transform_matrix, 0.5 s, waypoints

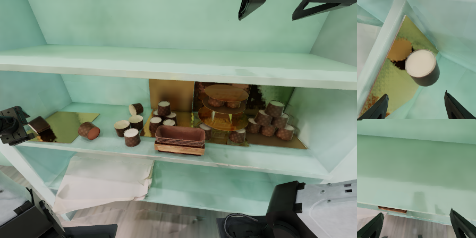R 194 -176 418, 83 -2 -55, -2 -100 1, 92. L 368 518 66, 77 17 -61, 51 40 76, 72. Camera -94 -4 402, 82 -6 -56, -6 -100 2
right matrix: 0.553 -0.018 0.833 0.194 0.002 -1.000 -0.023 -0.176 0.833 0.014 -0.553 0.418; gripper: 0.092
left matrix: -0.370 0.513 0.775 0.368 0.903 0.396 0.169 0.518 -0.220 0.762 -0.609 0.066; gripper: 0.072

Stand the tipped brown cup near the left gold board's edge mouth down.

right matrix: 0.552 -0.018 0.833 0.194 0.002 -1.000 -0.023 -0.176 0.834 0.014 -0.552 0.418
left matrix: -0.570 0.330 0.753 0.378 0.698 0.677 0.233 0.534 -0.433 0.658 -0.616 0.063
